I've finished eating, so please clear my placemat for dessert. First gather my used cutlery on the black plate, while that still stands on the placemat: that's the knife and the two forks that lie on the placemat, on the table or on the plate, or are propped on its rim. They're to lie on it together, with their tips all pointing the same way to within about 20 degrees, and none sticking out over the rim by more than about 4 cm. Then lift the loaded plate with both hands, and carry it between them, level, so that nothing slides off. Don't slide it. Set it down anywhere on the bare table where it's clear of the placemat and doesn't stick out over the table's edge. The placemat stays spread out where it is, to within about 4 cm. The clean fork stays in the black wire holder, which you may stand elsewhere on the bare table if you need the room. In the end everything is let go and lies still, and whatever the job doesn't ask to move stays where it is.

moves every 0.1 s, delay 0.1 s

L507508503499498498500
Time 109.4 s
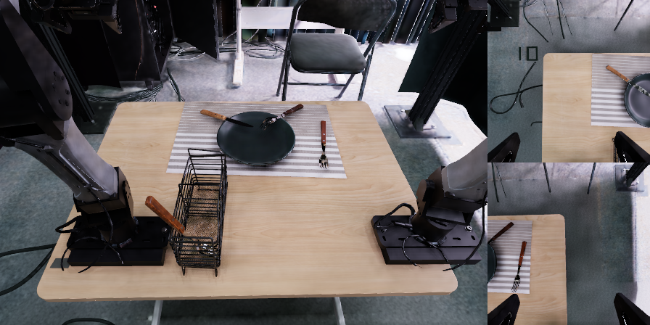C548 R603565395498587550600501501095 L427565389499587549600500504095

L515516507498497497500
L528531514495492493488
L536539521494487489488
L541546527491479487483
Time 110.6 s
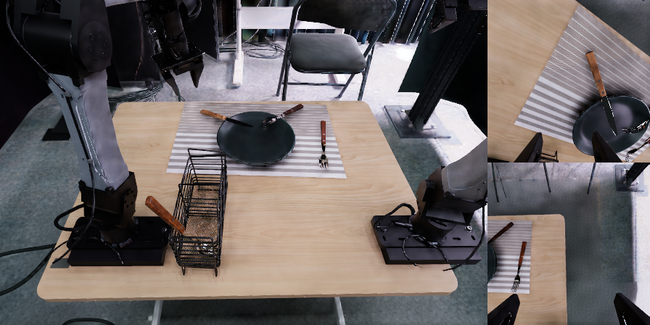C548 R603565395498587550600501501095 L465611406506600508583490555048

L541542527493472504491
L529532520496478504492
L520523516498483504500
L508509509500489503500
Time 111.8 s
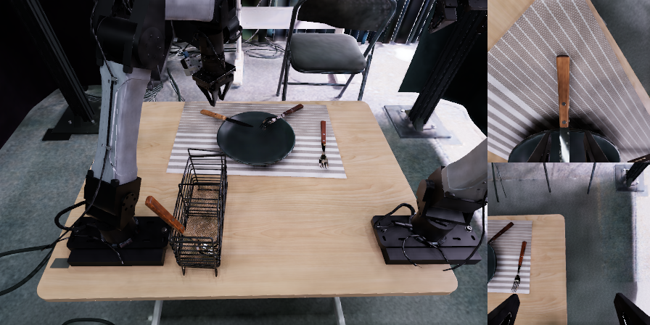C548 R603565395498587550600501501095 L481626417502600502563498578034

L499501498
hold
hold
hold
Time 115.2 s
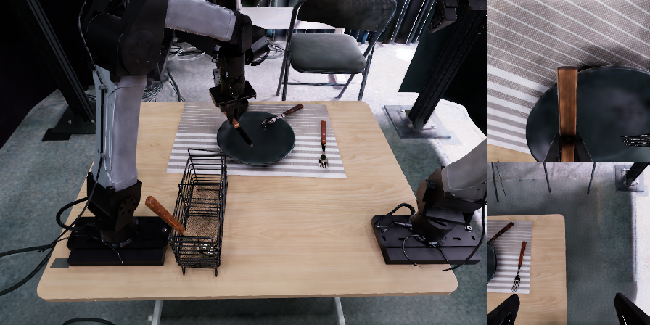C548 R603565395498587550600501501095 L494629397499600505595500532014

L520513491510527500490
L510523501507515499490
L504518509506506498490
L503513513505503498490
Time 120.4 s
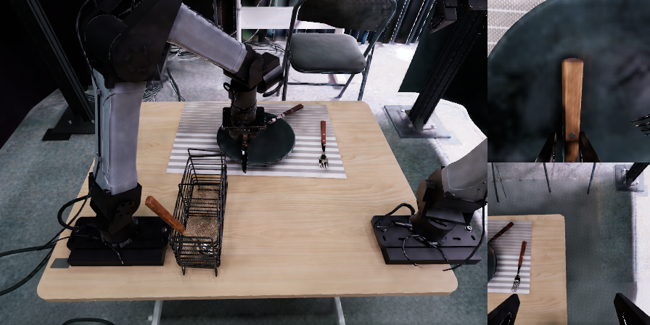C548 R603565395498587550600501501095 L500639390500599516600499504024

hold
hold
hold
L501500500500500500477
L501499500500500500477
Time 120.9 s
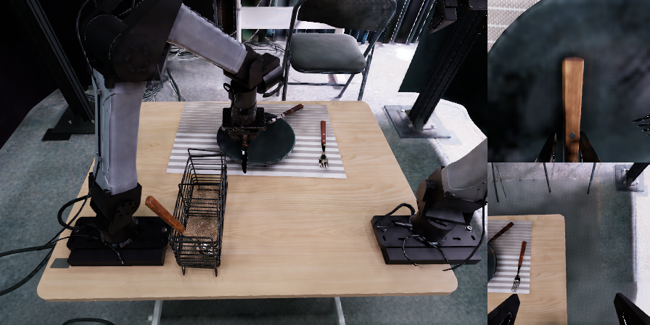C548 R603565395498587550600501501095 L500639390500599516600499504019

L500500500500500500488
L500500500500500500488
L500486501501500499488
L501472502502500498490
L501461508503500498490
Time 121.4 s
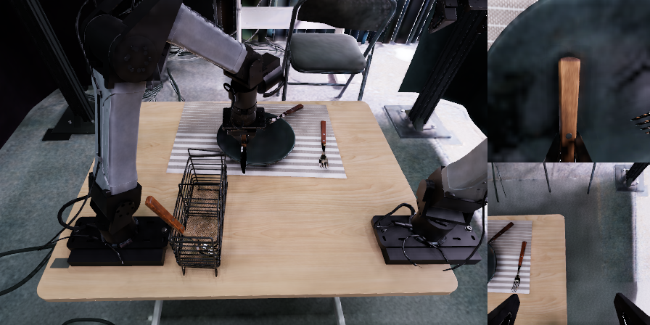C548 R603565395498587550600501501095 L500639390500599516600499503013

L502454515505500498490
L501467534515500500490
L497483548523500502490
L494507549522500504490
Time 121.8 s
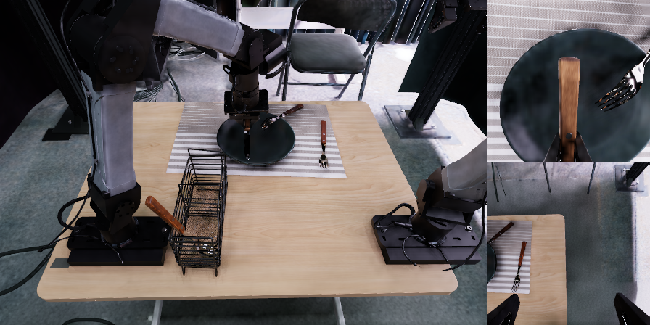C548 R603565395498587550600501501095 L502627393504598521600495503013

L495522546518500504490
L496528533511500503490
L498530523506501503490
L498525515504501502490
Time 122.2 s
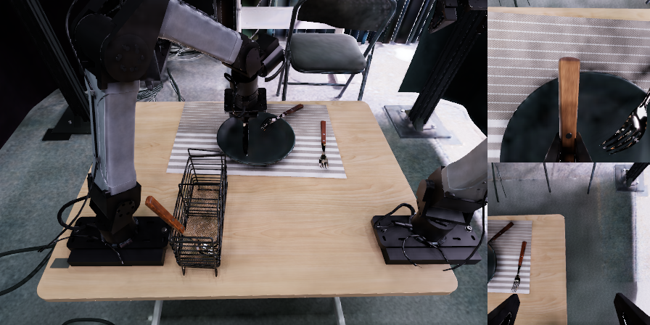C548 R603565395498587550600501501095 L501630403502593538600497503013

L498519512503500502490
L497514511503500502490
L496512510
L495511508
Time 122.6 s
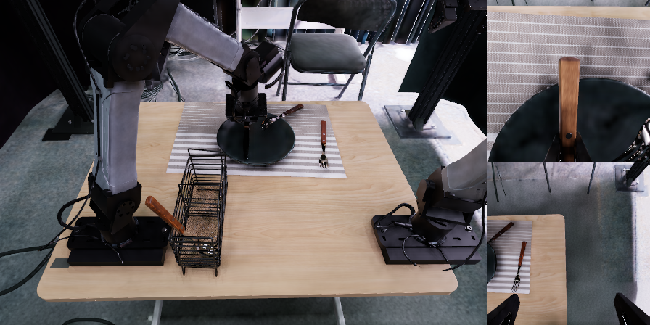C548 R603565395498587550600501501095 L502635405502592540600497502013

L495510507
L494510506
L494511506
L494509505
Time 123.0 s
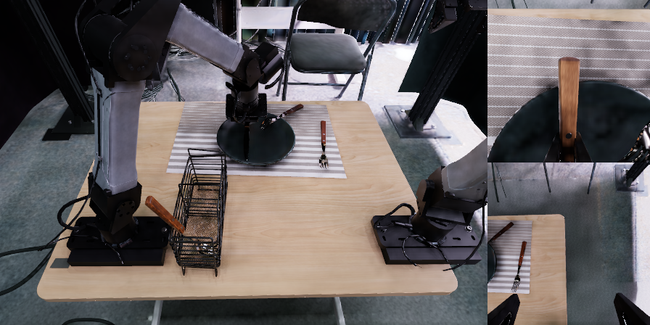C548 R603565395498587550600501501095 L502635406502591541600497501013

L495506503
L497504500
L498503499
L498503498
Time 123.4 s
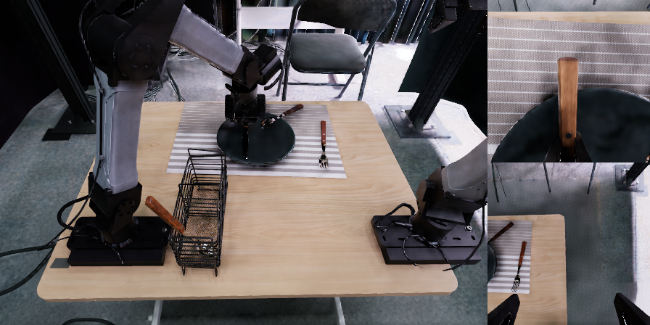C548 R603565395498587550600501501095 L501636407501591542600498502013

L499502498
L499502498
L499502498
L499502498
L499501498
L499501498
L499501498
L499501498
R492507503499501501500 L499501498499500500514
R483513506498502503500 L499500498499500500511
R468528513495506507489 L499500498499500500509
R458537518493510510489 L502497501
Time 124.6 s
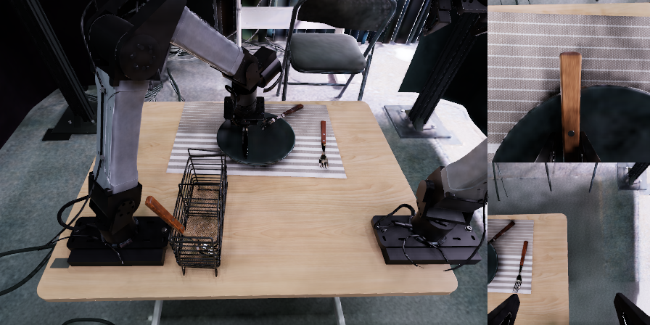C548 R600568396497588548600503501092 L500638406499592540600500502024

R451545523490515512486 L505487504502500497500
R450548526487519513491 L505478505504500496500
R449549528485524512487 L505471505504500496500
R448549527484526511491 L506465506504500495500
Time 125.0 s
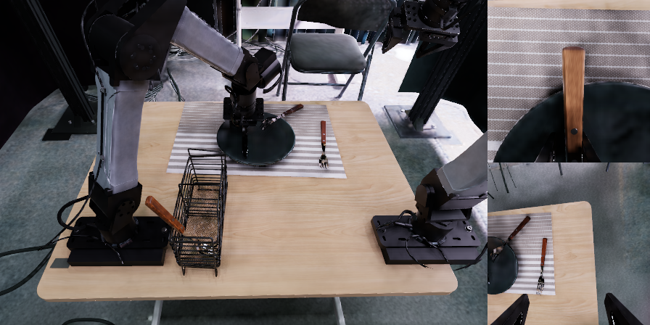C548 R585580400490592538599512495076 L499638406498592539600501502024

R447549525484528509487 L507453507505500495500
R448548524484529506491 L508444508505500494500
R447544525485529503488 L498456508494507497500
R447542527486529501492 L486472507482516500500
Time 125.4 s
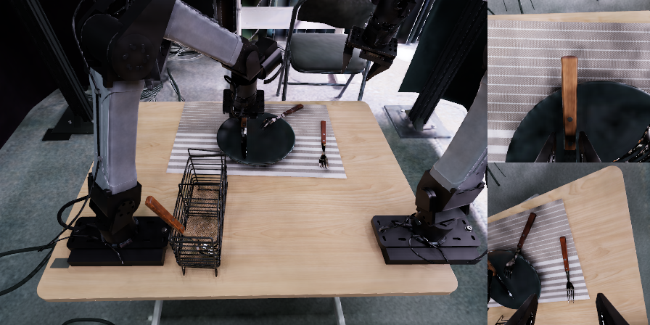C548 R566598407489597519595516472059 L499632406498592539600501501024

R447542525487528498487 L478489504468526497504
R448544522488526496491 L476503498458535494500
R452543518489523494489 L480511488454540482505
R457541513490520493493 L486508481454542471500
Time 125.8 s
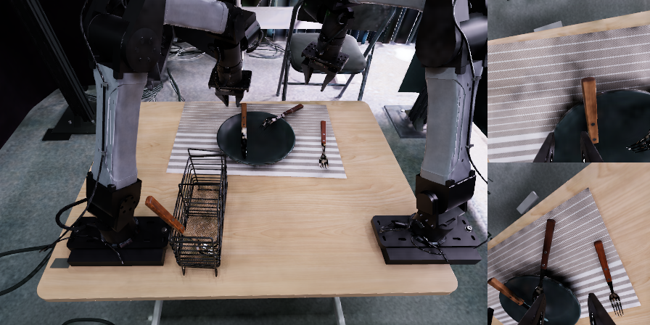C548 R544615418492599508584511447041 L491627414505599513598497483028

R471532507492516493493 L488502478461537457505
R482524501493513493500 L492496481469531446500
R496512496495509494500 L496491482479521449500
R504505494496506494500 L502487487488513455500
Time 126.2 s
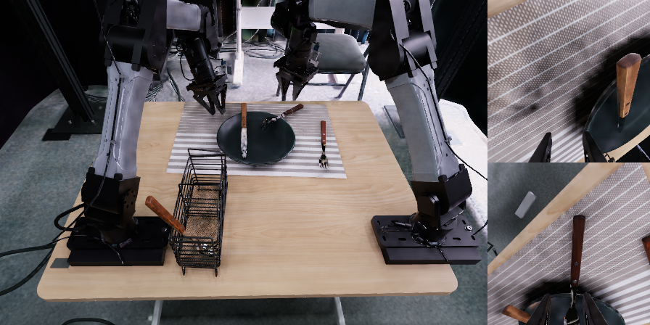C548 R531625423495600503577506437033 L482633413530592474585462463033

R508503491496503494500 L511481491495508468500
R507502492496502495500 L517479495499505478500
R506502493497501495500 L518481498500502486500
R506503493497501495500 L515484500500500490500
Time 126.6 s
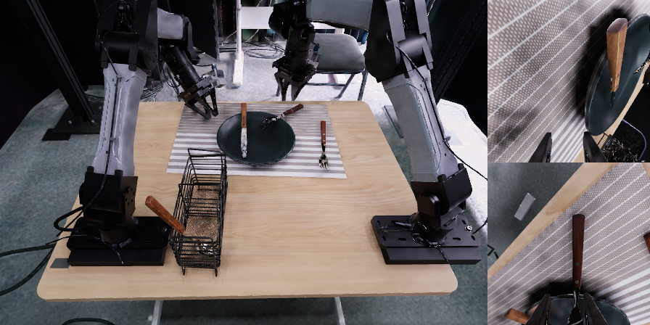C548 R531626423496600502575505434033 L478634410553575461564434461033

R505504493497501496500 L513486500499499492500
R504504495497500497500 L512487500499499493500
R502503497 L510489500499499494500
R501501499 L508493499499499496500
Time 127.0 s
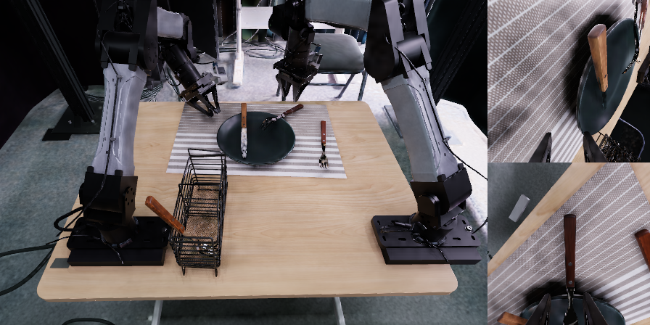C548 R532626422499600500574500433033 L480631410557573461561431460033

L505496499
L502498500
hold
hold
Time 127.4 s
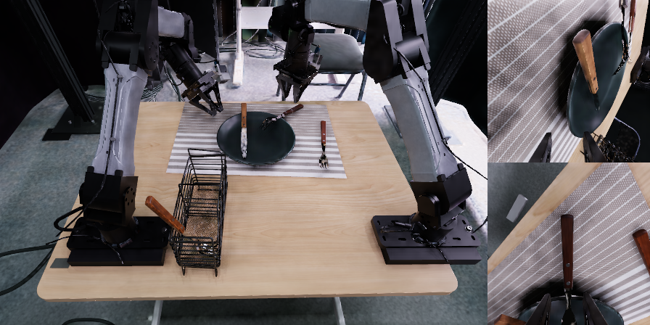C548 R533627422500600499574499433033 L482630410559570461559429461033

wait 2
R499507500
R499515499501499501500
R499527499
R499534498500499500500
R497525503
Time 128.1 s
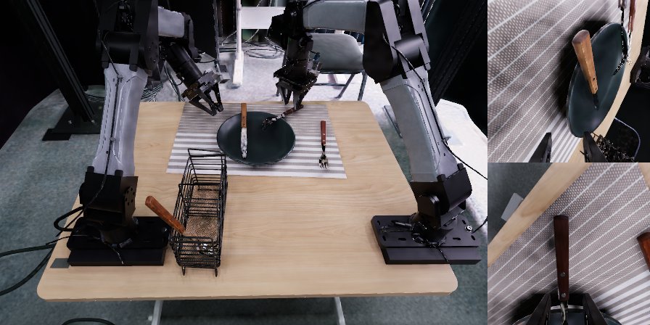C548 R533633420502600497574497433033 L482630410559570461559429461033

R496520506503499502500
R497515504
R499512502
R499509501
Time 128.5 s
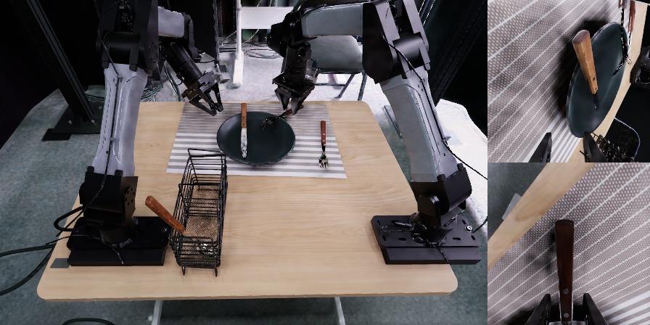C548 R532637421500600499574499433033 L482630410559570461559429462033

R500508500
R501508498
R501508498
R501507498
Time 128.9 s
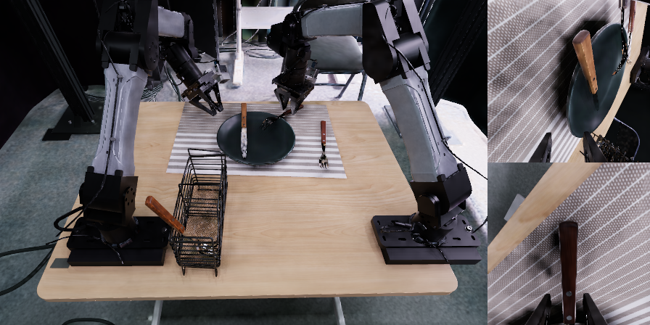C548 R532637421500600500574500433033 L482630410559570461559429462033

R500504499
hold
hold
hold
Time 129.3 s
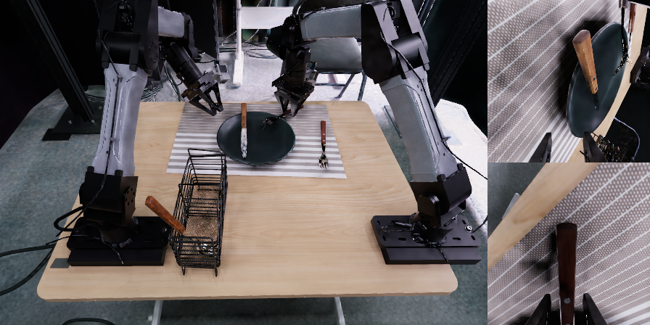C548 R532639421500600499575500434033 L482630410559570461559429462033

hold
R500499500500500500467
R500499500500500500467
R500500500500500500487
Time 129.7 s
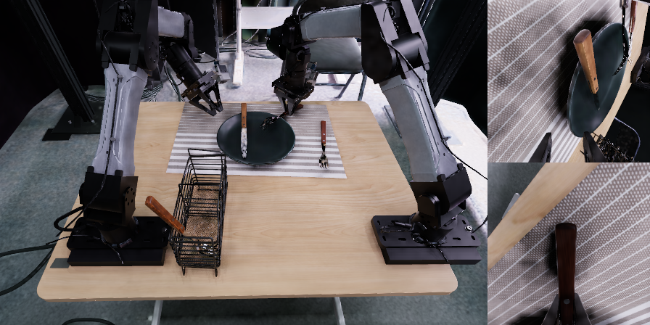C548 R532639421500600499575500434013 L482630410559571461559429462033

R500500500500500500488
R499484501501500501488
R499469501502500502490
R496455499503499501490
R492445497503498501490
R476449487509484500490
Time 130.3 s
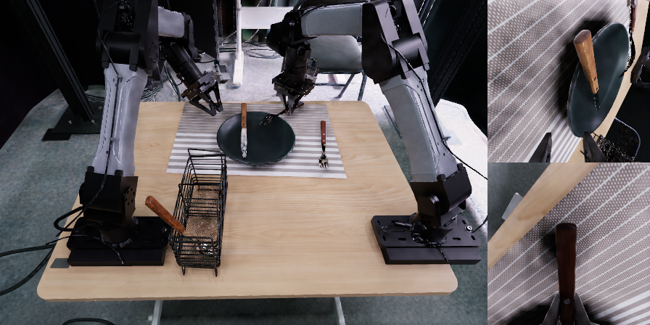C548 R532635421500600499575499434013 L482630410559571461559429461033

R463459477514470498490
R456471470518457495490
R451475474522450495490
R453485484521455497490
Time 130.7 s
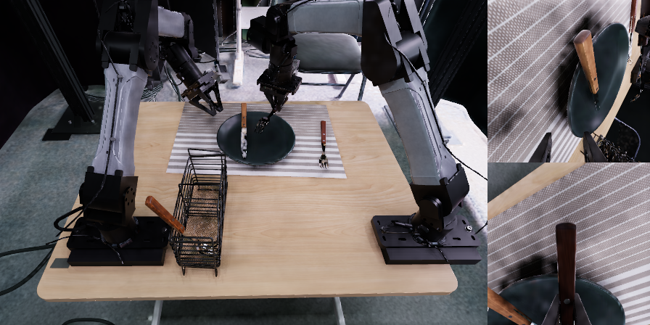C548 R520629411503600507592500461013 L482630410559571461559429461033

R455494491520461498490
R469504502515476499490
R483512509511487501490
R493509514508496502490
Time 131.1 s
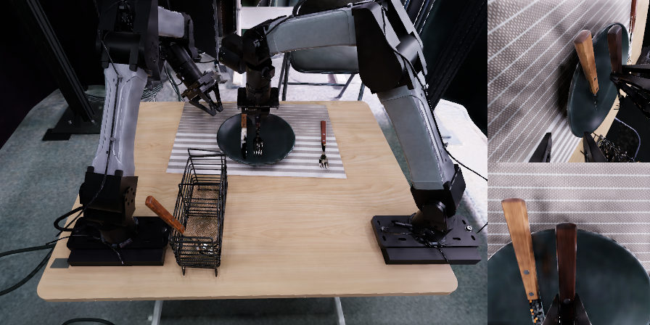C548 R508633402502598520600498500013 L482630410559571461559429461033

R498509514506499502490
R498503513505501502490
R499500512504501502490
R500499510503501502490
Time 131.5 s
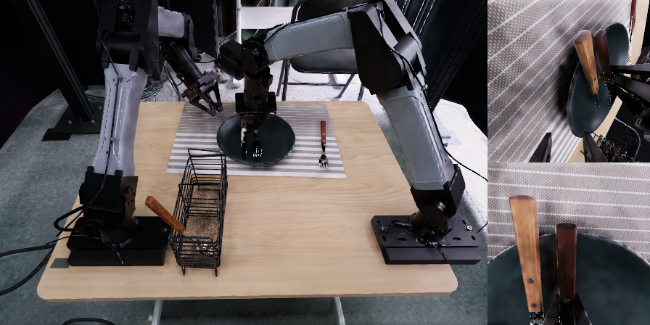C548 R507636403501597523600498503013 L482630410559571461559429461033

R501499509503501501490
R502499509503502501490
R502499508502502501490
R502499507
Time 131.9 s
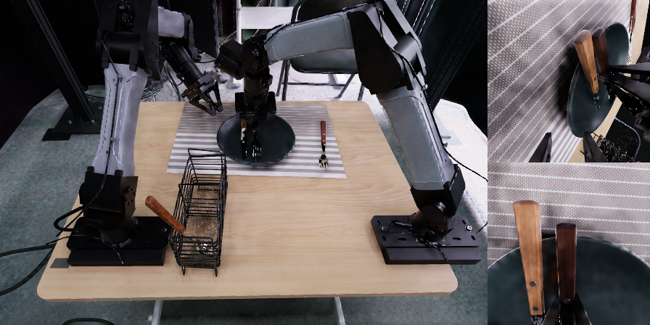C548 R506636404500597524600499503013 L482630410559571461559429461033

R501498505
R500499503
hold
hold
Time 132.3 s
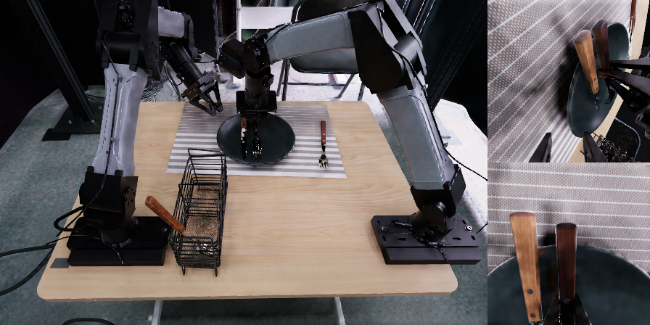C548 R507636406500597525600500502013 L482630410559571461559429461033

hold
R499499500500500500514
R499499500500500500510
R499499500500500500508
hold
R498490500501500501500
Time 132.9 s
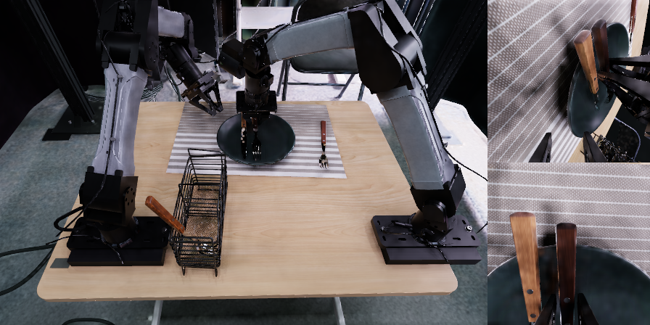C548 R507636406500597525600499502023 L482630410559571461559429461033

R498481501502500502500
R498474501
R499470500
R500461499
R501454498
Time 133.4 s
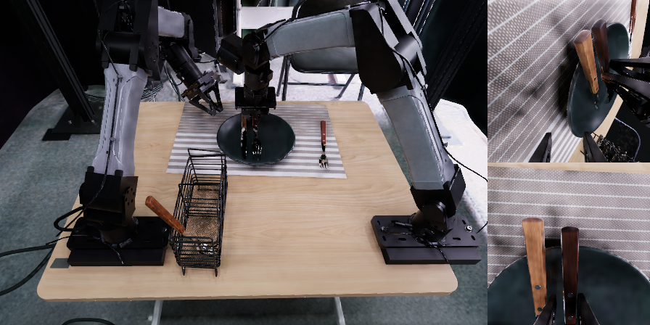C548 R506633406499597526600500502023 L482630410559571461559429461033

R517457494500501502500
R534462490499502502500
R558478485494505502504
R571490483490507503500
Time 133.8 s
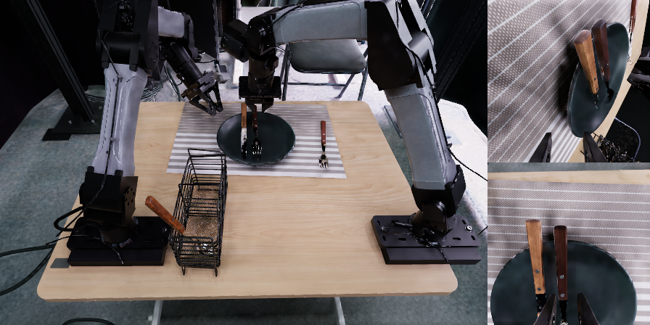C548 R509625406499597526600500501023 L482630410559571461559429461033

R575500482487507504506
R571504482485507505500
R562504482487505506500
R557502482489504507500
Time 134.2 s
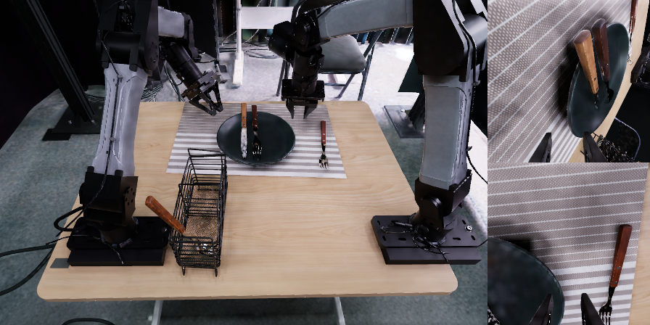C548 R539627402505599510599497487029 L482630410559571461559429461033

R542503483492501506500
R528503486494499505500
R510500491497497505500
R500496493499496505500
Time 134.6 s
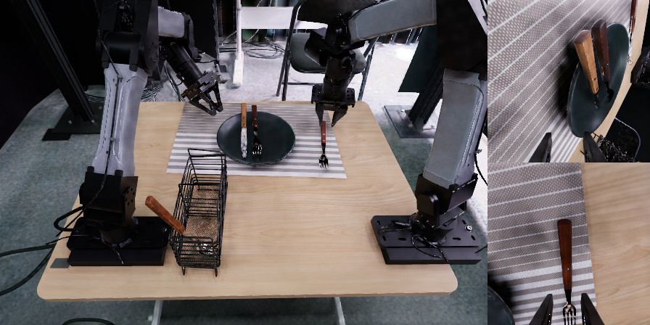C548 R555631399504600500598496480029 L482630410559571461559429461033

R496493494500496504500
R496492494500497504500
R496493494500498504500
R497493494500498504500
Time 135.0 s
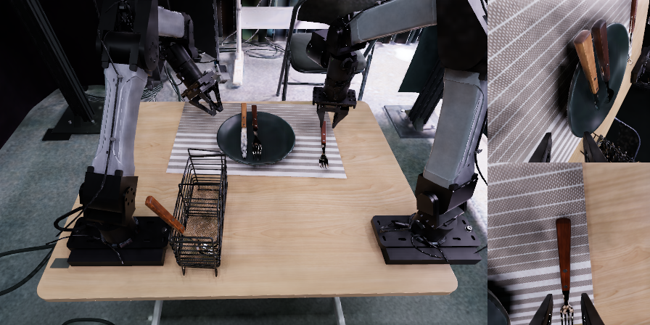C548 R555631398503600499598497483029 L482630410559571461559429461033

R497493495501498503500
R498494497
R499497498
hold
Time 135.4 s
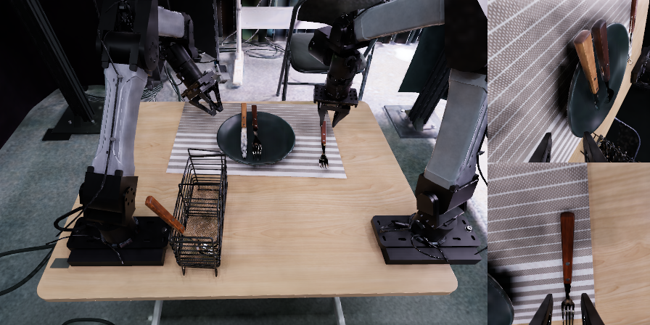C548 R555629397500600500599500484029 L482630410559571461559429461033

hold
hold
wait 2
R500510501
R500520502
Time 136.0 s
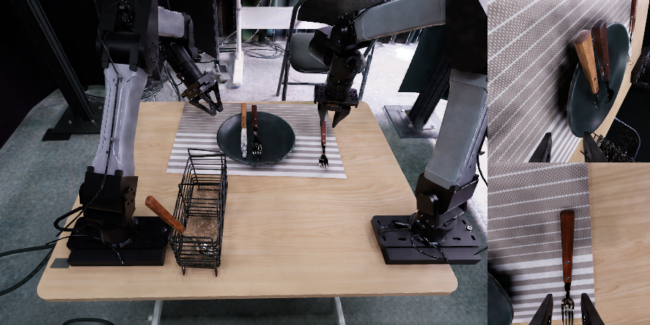C548 R555630397500600500599500484029 L482630410559571461559429461033

R500530502
R500536503
R499534504
R499530504
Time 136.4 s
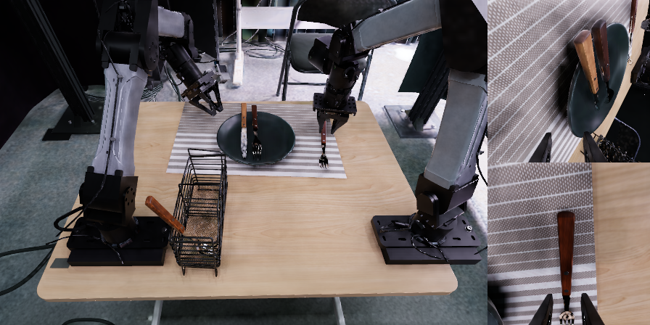C548 R555635397499600500599501484029 L482630410559571461559429461033

R498519504
R498512504
R499510502
R501509500
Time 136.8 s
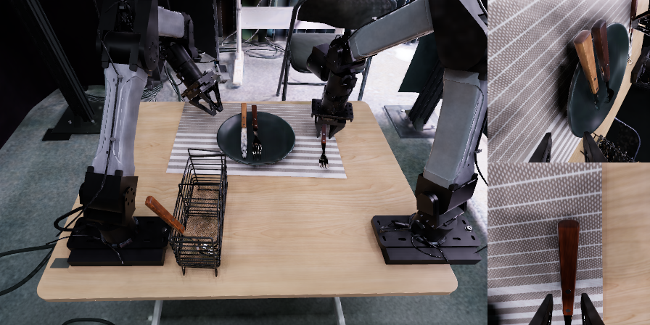C548 R555640397499600501599501484029 L482630410559571461559429461033

R501510499497501498500
R502510498497501498500
R501508499
R501503500
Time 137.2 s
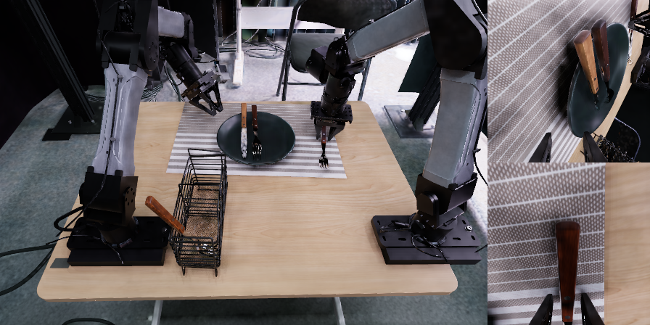C548 R555642397500600500599500484029 L482630410559571461559429461033

hold
hold
R500500501500500500470
R500500501500500500470
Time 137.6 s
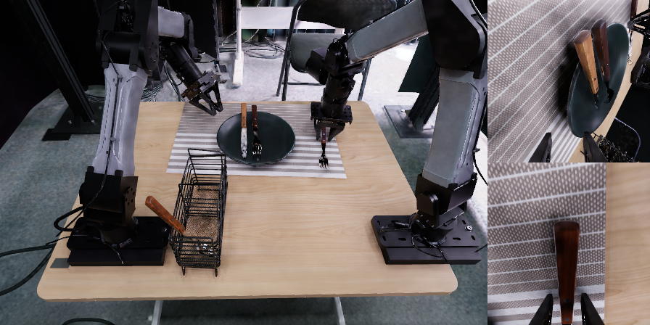C548 R555642397500600500599500484021 L482630410559571461559429461033

R500501501500500500488
R500501500500500500488
R500490501501500500488
R499479502502500501490
R499466501
R500454501
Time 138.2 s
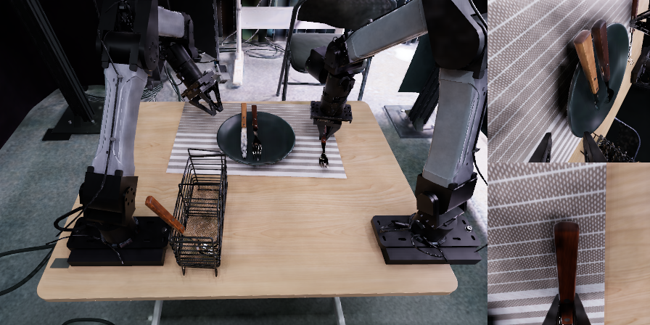C548 R554641397500600499599500484013 L482630410559571461559429461033

R500446498
R501441496503500501490
R487452497502498500490
R472465498501497499490
